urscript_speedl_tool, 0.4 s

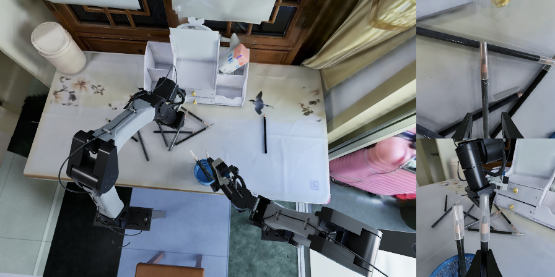R 10 748 155, -58 16 80, 81 -1 59, 7. L -116 836 328, 27 96 9, 90 -21 -38, 33. Camera 885, 0 95 30, 100 0 0

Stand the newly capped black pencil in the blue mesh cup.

speedl(in_tool([0.002, 0.000, 0.001, 0.00, 0.00, 0.00]), a=5) # right
rq_move(255) # right
speedl(in_tool([0.000, 0.000, 0.000, 0.00, 0.00, 0.00]), a=5) # left
rq_move(160) # left
